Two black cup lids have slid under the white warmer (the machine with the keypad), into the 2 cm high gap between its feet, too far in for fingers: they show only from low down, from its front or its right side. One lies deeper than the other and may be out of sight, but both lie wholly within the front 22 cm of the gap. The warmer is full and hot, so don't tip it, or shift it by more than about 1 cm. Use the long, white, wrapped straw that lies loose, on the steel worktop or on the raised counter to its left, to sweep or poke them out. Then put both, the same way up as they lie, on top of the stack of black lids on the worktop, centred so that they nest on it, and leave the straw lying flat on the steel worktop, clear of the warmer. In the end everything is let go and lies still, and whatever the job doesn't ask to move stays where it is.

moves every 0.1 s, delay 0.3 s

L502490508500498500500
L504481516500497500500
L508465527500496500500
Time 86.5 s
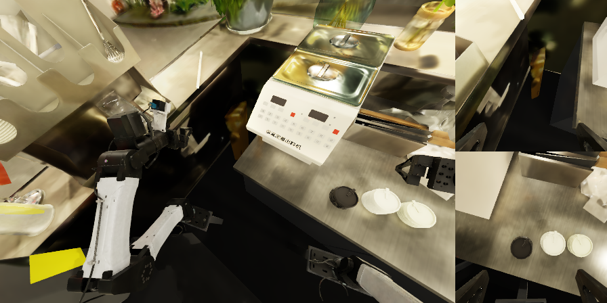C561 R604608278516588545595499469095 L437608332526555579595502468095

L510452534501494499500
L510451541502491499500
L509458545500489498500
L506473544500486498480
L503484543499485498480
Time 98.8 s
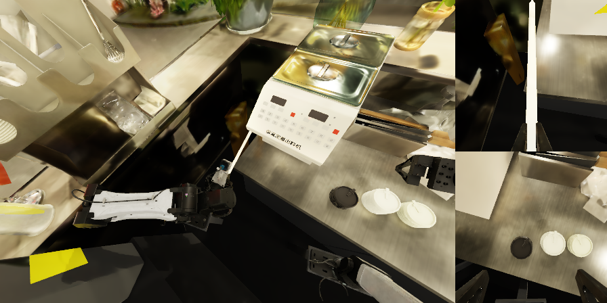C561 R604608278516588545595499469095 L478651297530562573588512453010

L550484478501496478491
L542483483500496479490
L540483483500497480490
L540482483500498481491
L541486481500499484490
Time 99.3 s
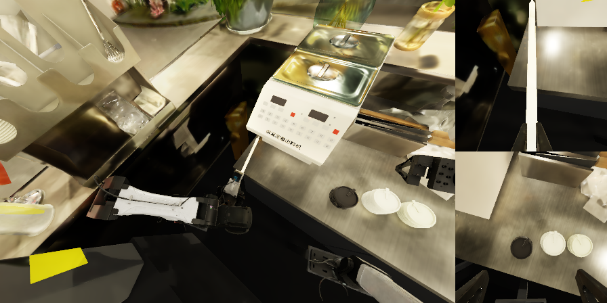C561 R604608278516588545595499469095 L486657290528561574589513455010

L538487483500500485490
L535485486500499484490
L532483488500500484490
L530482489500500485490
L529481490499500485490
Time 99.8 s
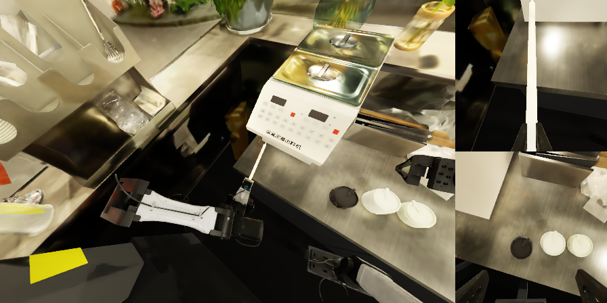C561 R604608278516588545595499469095 L494660284528561574589513456010

L528481490499500486490
L528482490500500486491
L527483490500501486490
L525483491500501487490
L523481493500500486490
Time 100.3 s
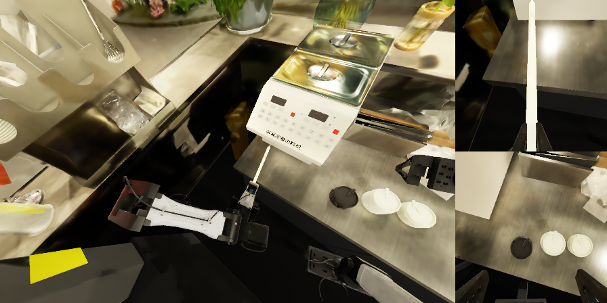C561 R604608278516588545595499469095 L498662281529561574588513455010

L523480494499500485490
L522480495499500486490
L521480496500500486490
L521479495500500486491
L521480496500500486490
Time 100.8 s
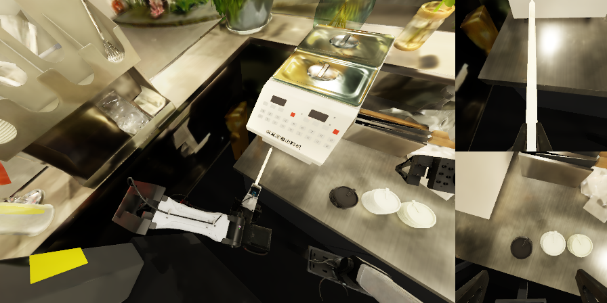C561 R604608278516588545595499469095 L500663279529561574588513454010

L518482496499500487490
L513486497499500490491
L508490498499500493490
L505492499499500495490
L502496499
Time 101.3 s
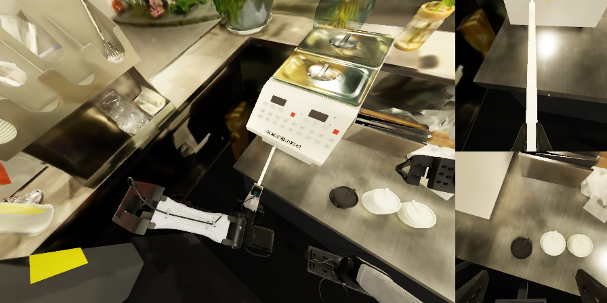C561 R604608278516588545595499469095 L503660279532559574589508455010

hold
hold
hold
hold
L502509500498501500491
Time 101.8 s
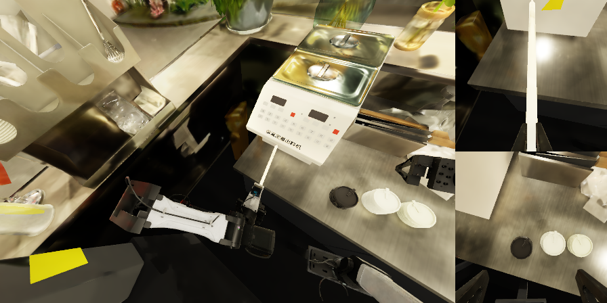C561 R604608278516588545595499469095 L505658278536557574589503455010

L504518499496501500490
L504527500495501500490
L501536501494501503490
L499540503494501506491
L498540505494501506490
L500537504495503506491
L501536503495504506491
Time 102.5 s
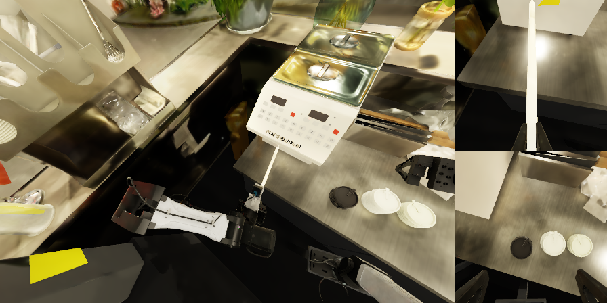C561 R604608278516588545595499469095 L507662278538558572589497455010

L505537507495504506490
L507539511495505506490
L508532522497505506490
L510524528499506506490
L515515533499506505490
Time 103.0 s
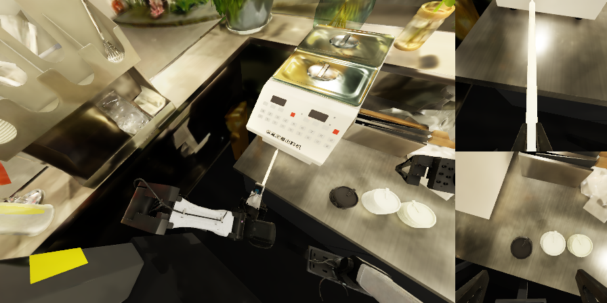C561 R604608278516588545595499469095 L508672280537562569589498454010

L519512535500506504490
L528508546500504500490
L537499556503502495490
L543484556507501488490
L500500500500500500490
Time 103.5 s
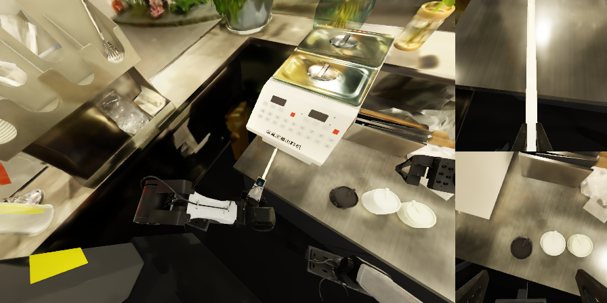C561 R604608278516588545595499469095 L507682287531571563586507450011

L500500500
L500499501
L500499502501498498490
hold
hold
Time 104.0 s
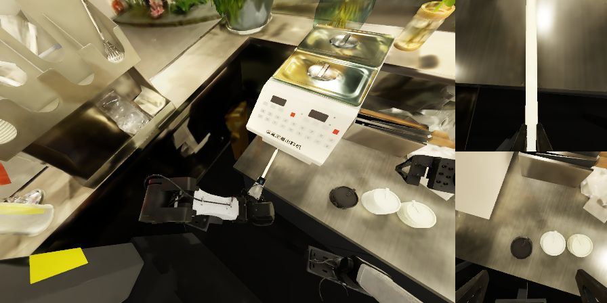C561 R604608278516588545595499469095 L505685288527576559584511447011

hold
hold
hold
L494501494494497502490
L490502489490495504490
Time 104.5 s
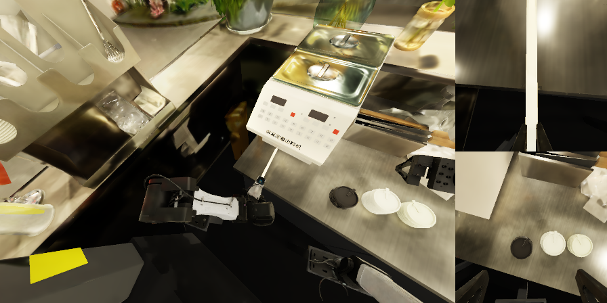C561 R604608278516588545595499469095 L505685288527575560585511448011

L489501487488495504490
L493498485487495503490
L495496484486495503490
L499493485486496502490
L502491487487497501490
L499495491490498501490
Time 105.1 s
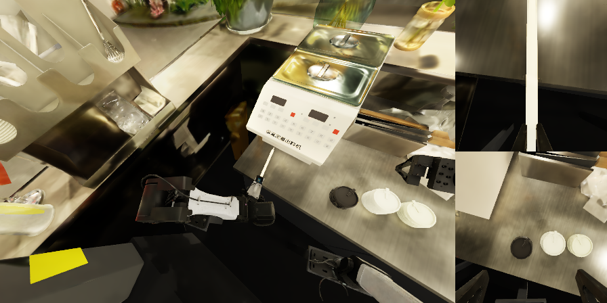C561 R604608278516588545595499469095 L504684286523580556588507453011

L497499492493499502490
L495502495495500503490
L496502496496500502490
L498502496497500502490
L499501497497500501490
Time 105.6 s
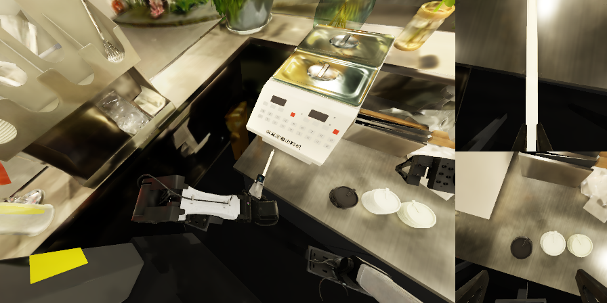C561 R604608278516588545595499469095 L505680283523584549590502456011

L499501498
hold
hold
hold
hold
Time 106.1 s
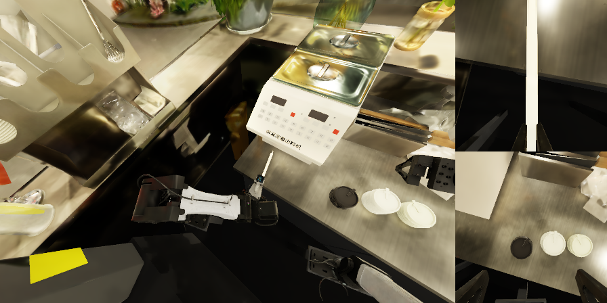C561 R604608278516588545595499469095 L505681282521586547590502456011

hold
L501500502498501502490
L502500505495503504490
L502500506495502504490
L501502504496503504490
L499504500498504504490
L500505499498504504490
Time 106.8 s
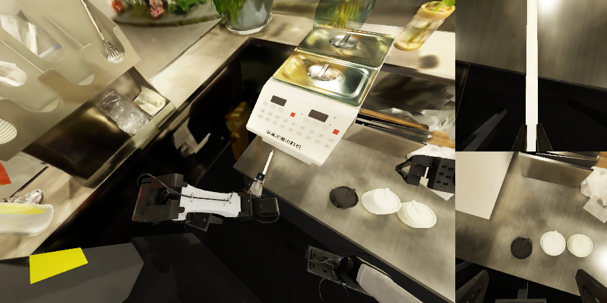C561 R604608278516588545595499469095 L506680283521587545590500457011

L502506503498504504490
L504506506497505504490
L507508512497505504490
L509509515498505504490
L512511520499504503490
